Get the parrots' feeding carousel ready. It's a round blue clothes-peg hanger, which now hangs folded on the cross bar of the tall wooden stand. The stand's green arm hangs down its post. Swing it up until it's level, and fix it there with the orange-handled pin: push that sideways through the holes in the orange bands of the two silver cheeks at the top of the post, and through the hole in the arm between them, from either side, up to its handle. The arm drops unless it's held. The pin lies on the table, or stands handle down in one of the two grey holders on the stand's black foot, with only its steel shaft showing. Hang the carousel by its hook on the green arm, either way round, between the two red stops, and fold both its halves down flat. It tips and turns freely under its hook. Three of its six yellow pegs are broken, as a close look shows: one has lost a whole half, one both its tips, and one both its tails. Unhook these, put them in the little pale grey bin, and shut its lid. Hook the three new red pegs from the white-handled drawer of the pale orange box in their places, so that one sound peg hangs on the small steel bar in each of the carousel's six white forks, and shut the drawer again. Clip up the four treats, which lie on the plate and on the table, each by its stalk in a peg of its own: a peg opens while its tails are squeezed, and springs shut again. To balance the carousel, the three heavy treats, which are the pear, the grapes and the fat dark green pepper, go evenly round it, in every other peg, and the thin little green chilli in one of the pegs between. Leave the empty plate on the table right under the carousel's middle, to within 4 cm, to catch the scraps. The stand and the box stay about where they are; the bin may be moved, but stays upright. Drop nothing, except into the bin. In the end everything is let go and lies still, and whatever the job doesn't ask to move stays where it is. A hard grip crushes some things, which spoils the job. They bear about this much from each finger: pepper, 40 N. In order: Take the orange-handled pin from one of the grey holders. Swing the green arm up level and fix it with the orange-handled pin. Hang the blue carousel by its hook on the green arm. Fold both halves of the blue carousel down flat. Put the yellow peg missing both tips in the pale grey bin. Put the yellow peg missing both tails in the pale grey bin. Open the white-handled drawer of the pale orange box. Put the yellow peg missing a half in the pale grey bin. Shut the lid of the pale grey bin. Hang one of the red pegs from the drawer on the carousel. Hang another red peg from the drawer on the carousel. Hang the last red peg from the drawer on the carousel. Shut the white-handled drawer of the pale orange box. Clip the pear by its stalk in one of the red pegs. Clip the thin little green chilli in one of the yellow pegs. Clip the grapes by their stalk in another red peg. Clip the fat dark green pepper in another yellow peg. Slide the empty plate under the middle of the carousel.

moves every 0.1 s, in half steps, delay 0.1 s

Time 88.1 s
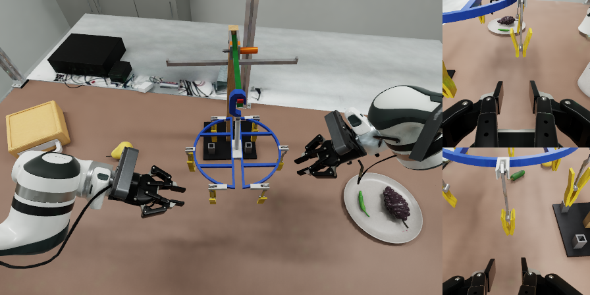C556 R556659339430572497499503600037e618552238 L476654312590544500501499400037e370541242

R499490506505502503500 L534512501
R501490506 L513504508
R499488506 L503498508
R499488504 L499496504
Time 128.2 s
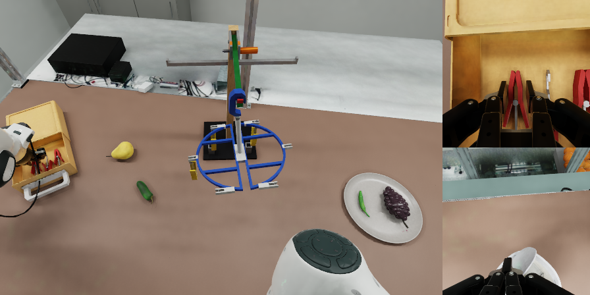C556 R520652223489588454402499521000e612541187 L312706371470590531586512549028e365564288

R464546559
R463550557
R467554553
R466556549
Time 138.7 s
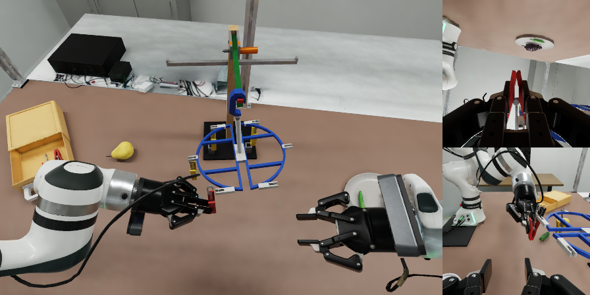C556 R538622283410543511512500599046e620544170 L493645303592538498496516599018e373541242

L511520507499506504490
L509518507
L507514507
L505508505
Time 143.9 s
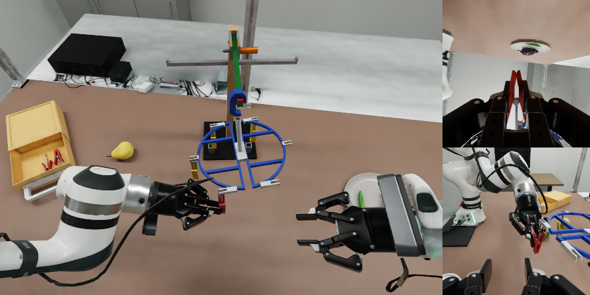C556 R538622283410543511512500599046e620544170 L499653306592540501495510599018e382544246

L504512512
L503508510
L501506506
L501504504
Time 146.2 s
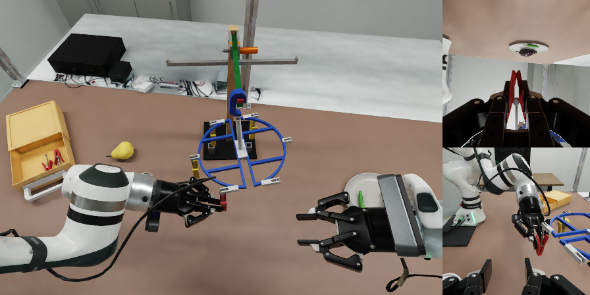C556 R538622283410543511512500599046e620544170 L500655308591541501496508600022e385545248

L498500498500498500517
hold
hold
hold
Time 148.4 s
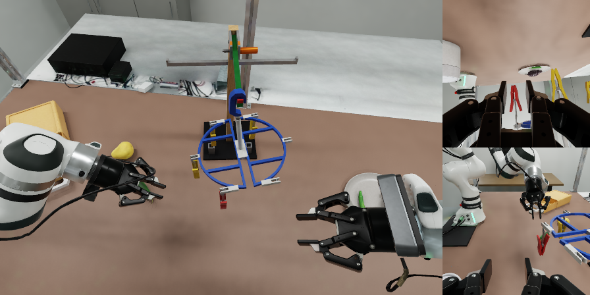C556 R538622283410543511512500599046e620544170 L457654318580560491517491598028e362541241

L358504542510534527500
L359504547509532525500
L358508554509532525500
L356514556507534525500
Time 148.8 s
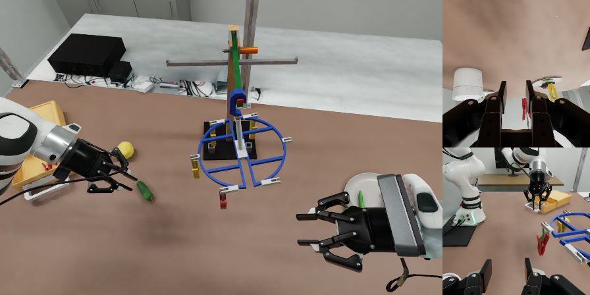C556 R538622283410543511512500599046e620544170 L435655323570570484534487593028e358541241

L352522556507536525500
L351534559505536525500
L349542563504536526500
L347550563502534526500
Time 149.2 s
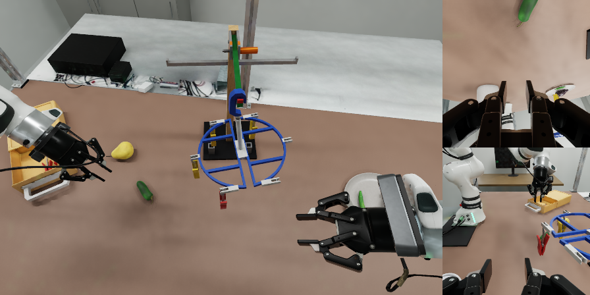C556 R538622283410543511512500599046e620544170 L414655330561577480549484586028e357541243

L345552563500534526500
L343556562500534526500
L343556560498532527500
L343558560497532525500
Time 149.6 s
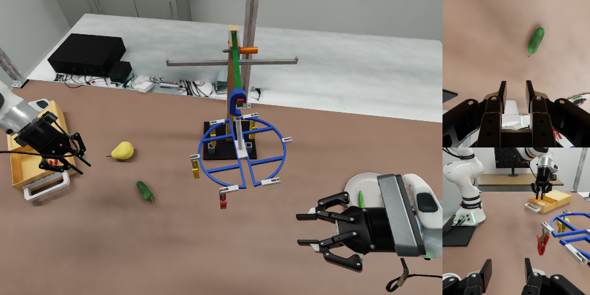C556 R538622283410543511512500599046e620544170 L394661339551583476562485577028e361543252

L342558558495530523500
L340560556493530523500
L340564554493530523500
L340566552491528521500
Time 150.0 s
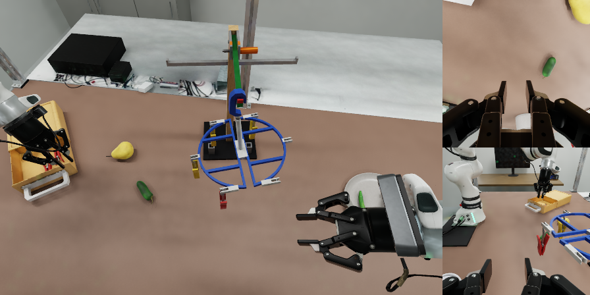C556 R538622283410543511512500599046e620544170 L373668347541587473572487568028e365547263

L342568552491526519500
L341570550489526520500
L341574548488524518500
L349578545488524518500
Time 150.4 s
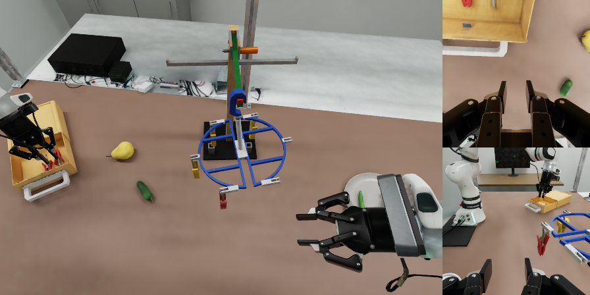C556 R538622283410543511512500599046e620544170 L353676355532590471580491560028e366554276

L354580542488522516500
L391590529486518514500
L424600516485514510500
L456580504485510508500
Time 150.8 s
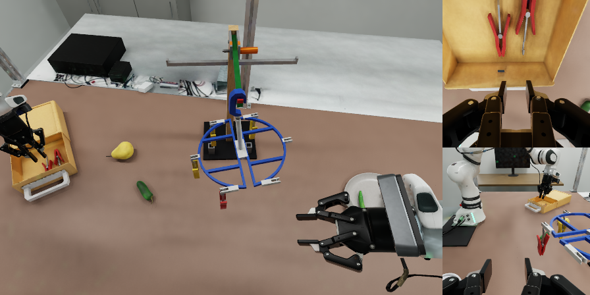C556 R538622283410543511512500599046e620544170 L335686361525592469584495554028e365564288

L472556500489508506500
L480532501491506505500
L480516501494504503500
L480512499494502503500
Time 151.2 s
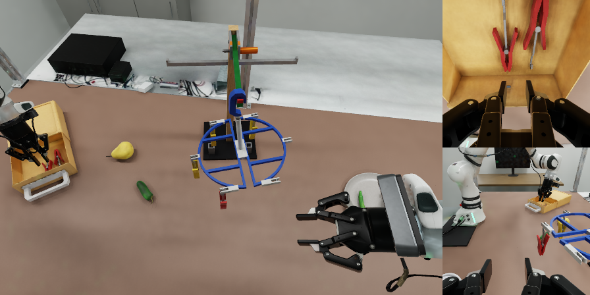C556 R538622283410543511512500599046e620544170 L333692362523591466586498551028e365569293

L479514495492502503500
L481514493492502503500
L487512494492502503500
L493508495494502501500
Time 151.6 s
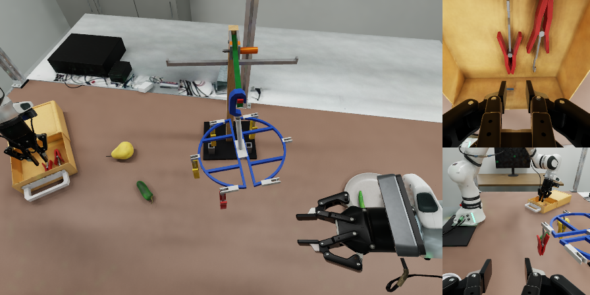C556 R538622283410543511512500599046e620544170 L331693362522591465586499551028e364570294

hold
hold
L502496500
L502496498
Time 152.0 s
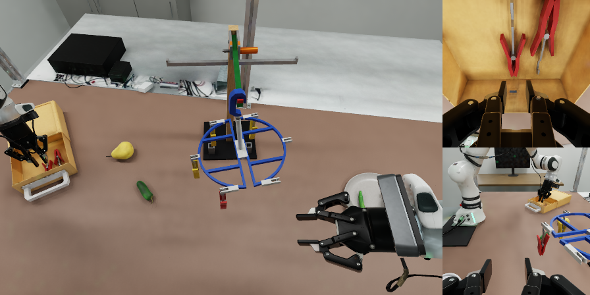C556 R538622283410543511512500599046e620544170 L330695362521590463587500550028e363572295

L502496498
L502498498
L502498498
L502498498
L502498498
L502498498
L499508494
L499520492
L499530490
L497542490
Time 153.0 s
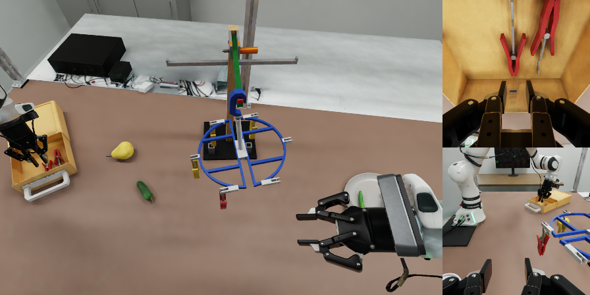C556 R538622283410543511512500599046e620544170 L330695361522590462586500550028e363572295

L497550496
L498554500
L499556504
L499556506
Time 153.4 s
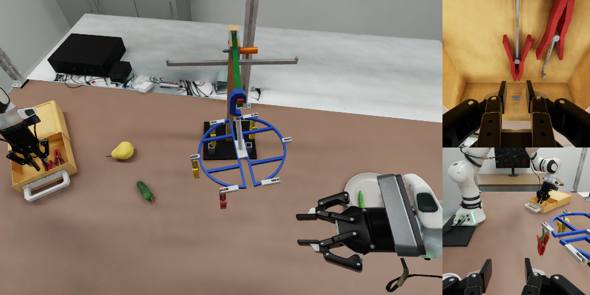C556 R538622283410543511512500599046e620544170 L330699360521590461586501550028e363573296

L501544508
L501532510506498499500
L502524512506498499500
L502518512508498497500
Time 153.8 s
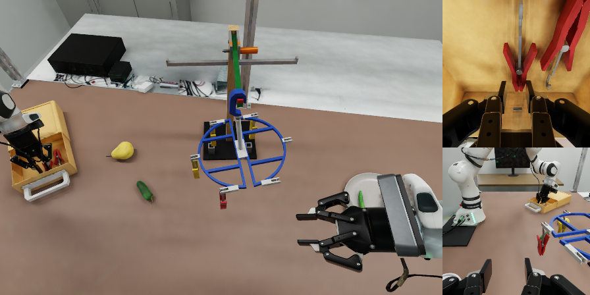C556 R538622283410543511512500599046e620544170 L330704359520589460587503550028e363576298

L504516512508498497500
L504518512508498497500
L504518512506498497500
L506518511506498497500
L506518511506498497500
L503516510506500497500
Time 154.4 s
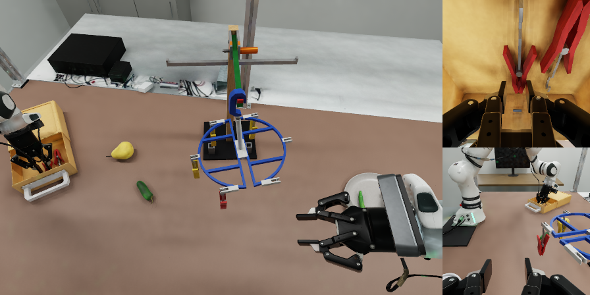C556 R538622283410543511512500599046e620544170 L330705360521590461586502551028e363576298

L501512506
L500506502
hold
hold
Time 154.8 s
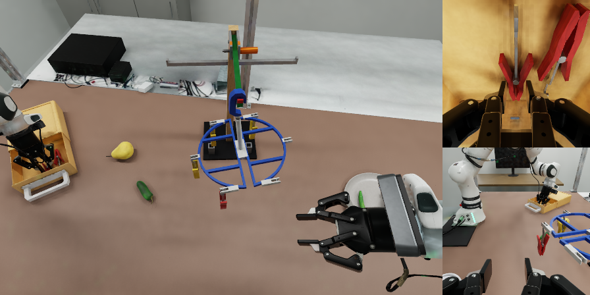C556 R538622283410543511512500599046e620544170 L330707361521590463586500551028e363577299

L502496500
L502496500
L502496500
L502496500
L502496498
L502496498
L502496498
R467498492501500504500 L502496500500500500472
R433496483499500508500 L502496500500500500472
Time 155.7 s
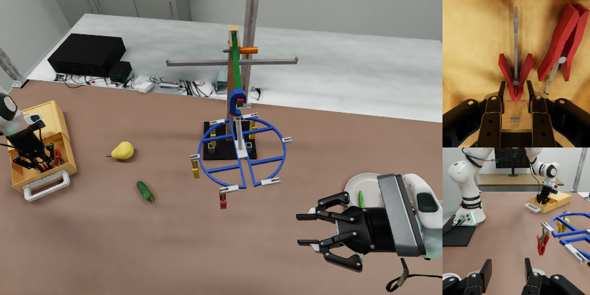C556 R538622283410543511512500599046e620544170 L330707361521590463586500550027e363577299

R407492482499502510500 L502496500500500500474
R393494486501502510500 L502496498500500500482
R401498499501502508500 L503474494500500500482
R409502510501502506500 L507452489500500500482
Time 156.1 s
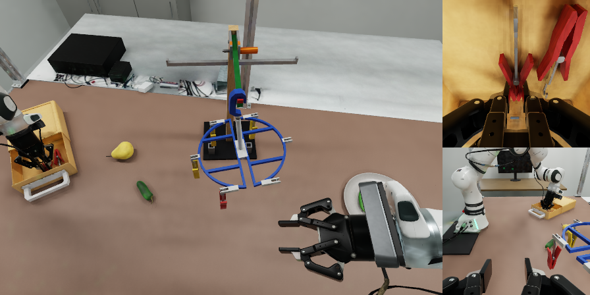C556 R526620279409540510511500599046e619544169 L330706361522590463586500550018e363576298

R438508521 L508430483
R459512526 L509416475
R477514525 L508408467
R483512524 L505406463495500505490
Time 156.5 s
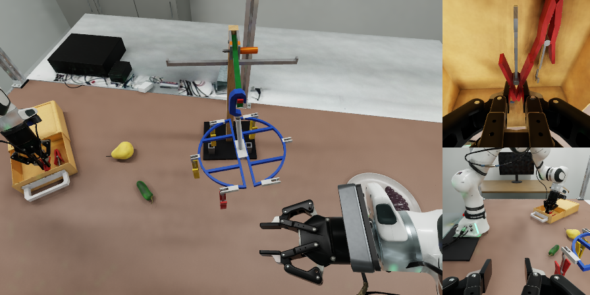C556 R519620278408539509510500599046e618543171 L332698361523591466586497550018e363571295

R487512520 L513388464494502503490
R487510520 L521370463496504503490
R488510516 L558382450503512494490
R491508511 L590400437510518486490
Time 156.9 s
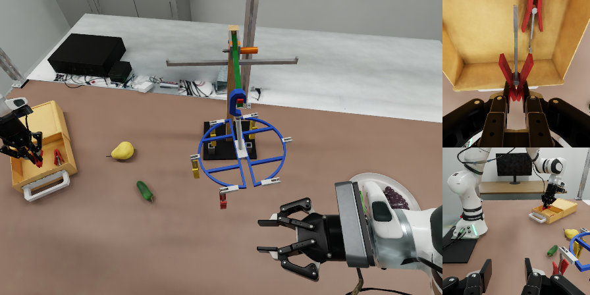C556 R518620280408538511512501599046e618543174 L335683359525591466587494548018e363562286

R495504507 L620426421515524480490
R499500504 L633444411521530477490
R502496502 L635456413527534474490
R504494497 L636458415529536474490
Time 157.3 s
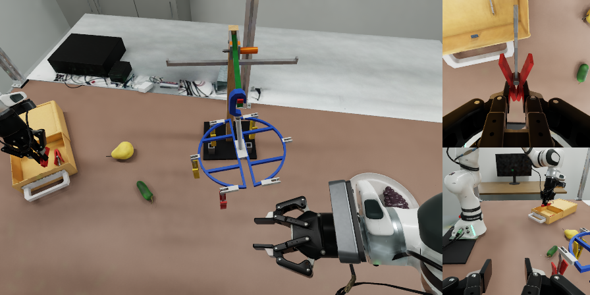C556 R516622281408538510512501599046e618542177 L353671350532590471591480537018e363551271

R503496495 L634458419530534472490
R503496495 L633456427532534469490
R503496495 L632456434534532469490
R503496495 L629456436536532469490
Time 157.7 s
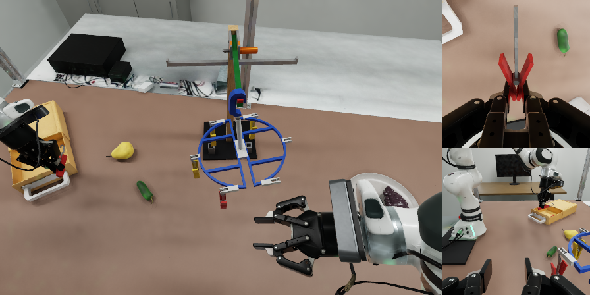C556 R516622281408537511512501599046e618542177 L374666339541588477591462515018e360543253

R503496495 L625456439536532469490
R503496495 L623456441536532469490
R503496495 L619456443536530469490
R503498495 L618456446536530469490
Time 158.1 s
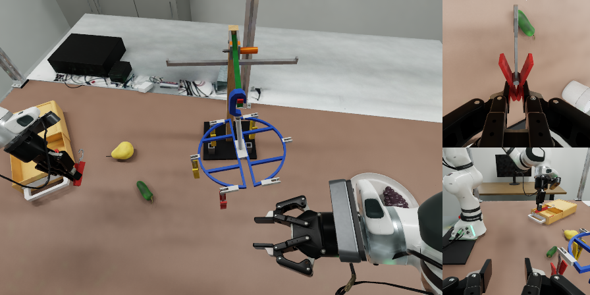C556 R516621281408537511512501599046e618542177 L394661329552584483584447491018e355541239

R503498495 L616456448536530471490
R503500495 L616456450538530471490
R503502495 L617456452538530471490
R503504495 L617454452538530471490
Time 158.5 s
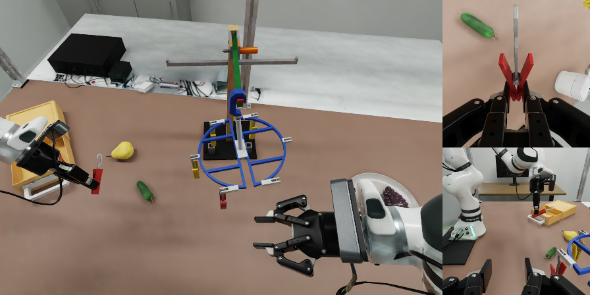C556 R516621281408537511512500599046e618542177 L413656321562577488571438467018e351541229

R501504496 L617454452539530473490
L617454452541530472490
L617454452541530472490
L617454452541530474490
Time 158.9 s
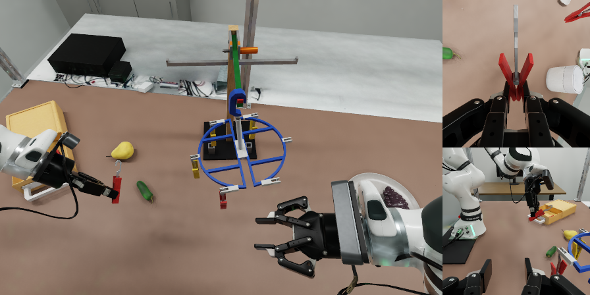C556 R517621281408537511512500599046e618542176 L431651312572569490554436445018e347541224

L617452454541528474490
L617452454541528474490
L619450454543528476490
L619452454543528476490
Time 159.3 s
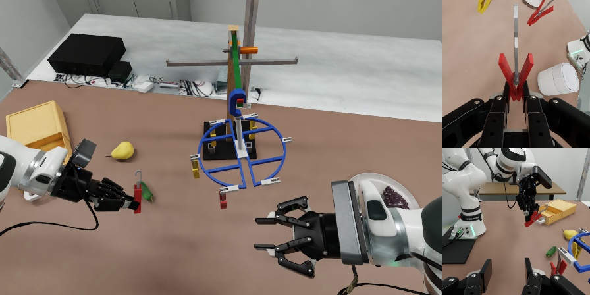C556 R517621281408537511512500599046e618542176 L449646304579560492535444425018e344542224

L621450455543528478490
L625450457545528478490
L630450460546528480490
L634452464546528482490
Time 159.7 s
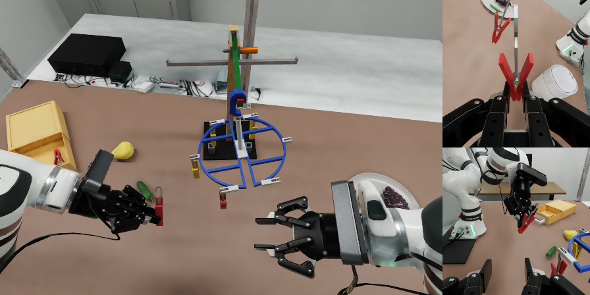C556 R517621281408537511512500599046e618542176 L465640294585552492516459410018e345542226

L639458467546528484490
L645464470546528486490
L650468472545526488490
L653470471545524488490
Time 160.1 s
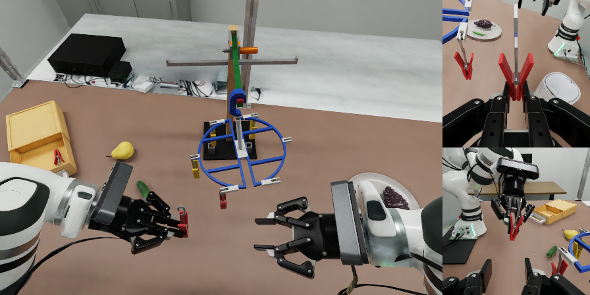C556 R517621281408538511512500599046e618542176 L482634285589545490498481402018e350541228

L649478482533518491490
L644486490522512495490
L608494506512506498490
L577498514506502499490
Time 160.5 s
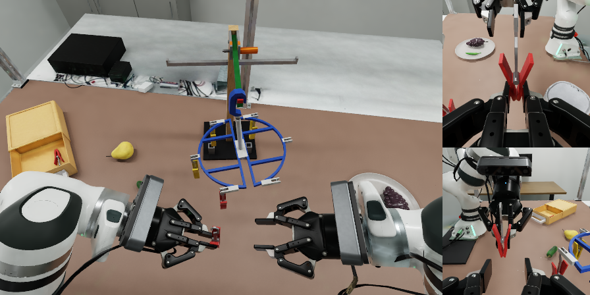C556 R517621281408538511512500599046e618542176 L499630279590543488488498401018e360540231

L549500518
L534496515
L528492514
L528490512
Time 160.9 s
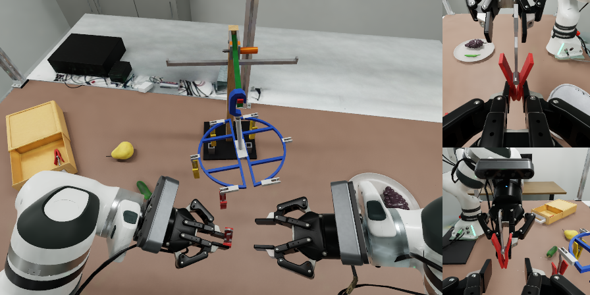C556 R517621281408538511512500599046e618542176 L503631279589543488487499401018e365540233

L526494511
L519500507
L513504504
L506504501
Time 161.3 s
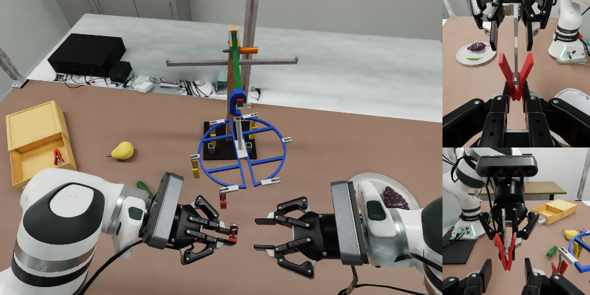C556 R517621281408538511512500599046e618542176 L506630281590542489488500401018e367540234

hold
L498498498
L495496497
L495496497
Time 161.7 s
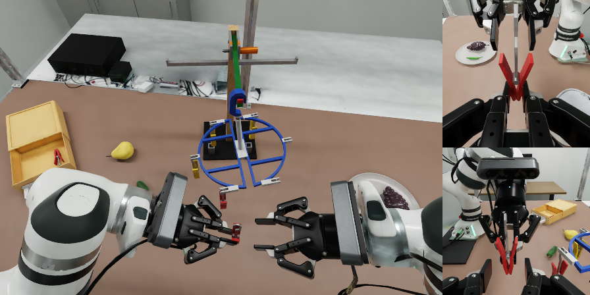C556 R517621280408538511512500599046e618542176 L507631281590543489488500401018e368540235

L495496497
L496496499
L494496499
L494496499
L494496499
R486498500 L494496499
R469498498500502500500 L494496499
R455498498 L494496499
R448502501 L494498499
R445506508 L494500497
R441510514 L496502499
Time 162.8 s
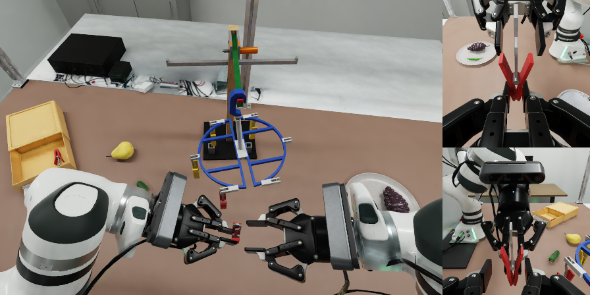C556 R511619279408537511512500599046e617542176 L507630281590542489488500401018e368540234

R454514518 L496502499
R466518519
R472514516 L506498497
R476512513 L509496495
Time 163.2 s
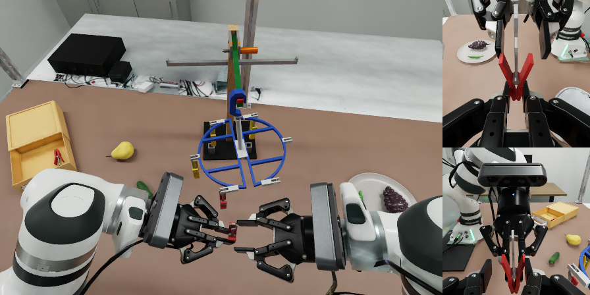C556 R507619279408537512512499599046e616542177 L505631281590543490489500401018e367540234

R476512513 L511496494
R475512511 L511494492
R477512511 L511494492
R481514509 L510498497
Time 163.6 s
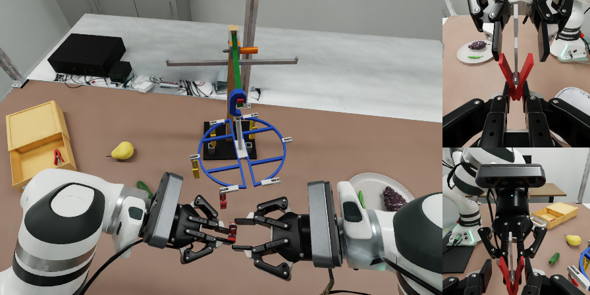C556 R506619280408537512513500599046e616542179 L506630281590543489488500401018e367540234

R491516509 L505500503
R495514509 L501504506
R497512506 L501506506
R499508504 L499506506
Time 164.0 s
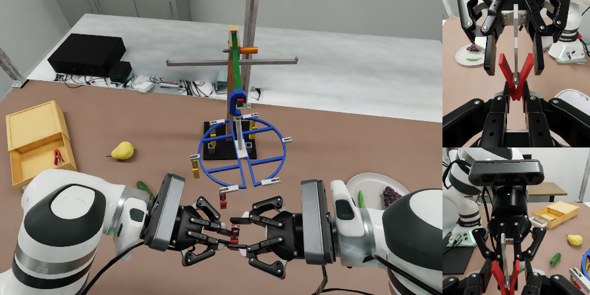C556 R504620280408538511513501599046e615541181 L507630280590542488487500401018e367540234

R501502504 L499506506
L501506506
R504496501 L501506506
R504496499 L501506506
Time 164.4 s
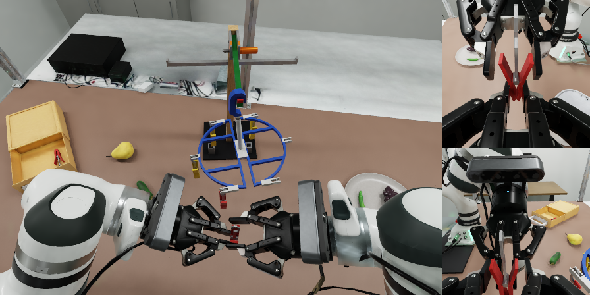C556 R504621281408538511513501599046e615541183 L507630280590542489487500401018e367540234

L501504504
L501502504
hold
hold
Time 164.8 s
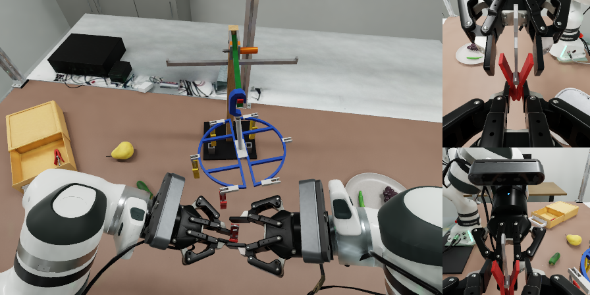C556 R504621281408538512513500599046e615541183 L506630281590543489488500401018e367540234

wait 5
R502500498500500500483
R502500498500500500483
R502500498500500500484
hold
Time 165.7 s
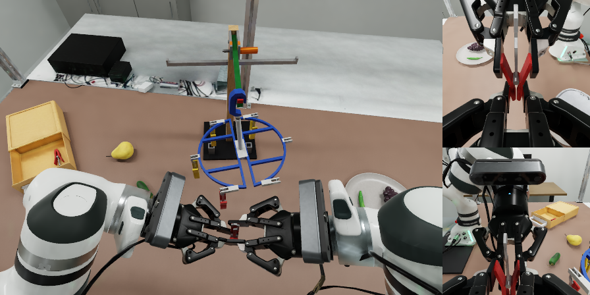C556 R504621281408537512513500599032e615541183 L507630281590542489488500401018e367540234

hold
hold
R502500498500500500468 L502500498500500500528
R502500498500500500468 L502500498500500500528
R502500498500500500468 L502500498500500500528
